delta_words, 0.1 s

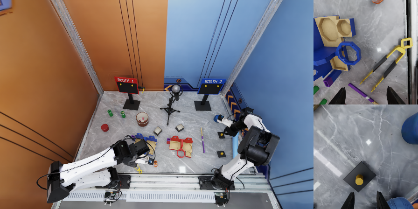R 484 829 423, -15 97 20, 70 -4 71, 31. L -128 778 240, 4 96 28, -28 28 -92, 56. Camera 892, 0 78 63, 100 1 0

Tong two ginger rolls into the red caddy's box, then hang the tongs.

R left 6 down 5 near 7 tipnear 1 ccw 1 tipleft 1 close 1 L left 10 down 28 near 15 tipnear 2 cw 9 tipleft 9 close 1
